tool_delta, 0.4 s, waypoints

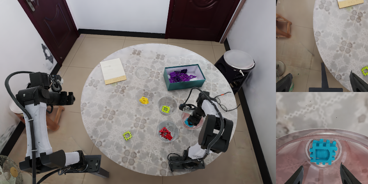R 342 920 390, -7 100 2, 56 3 83, 58. L -397 661 401, 1 88 47, 100 -3 4, 92. Camera 980, -1 83 56, 100 2 0

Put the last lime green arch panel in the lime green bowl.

R547467409492504506499 L500500500500500500500
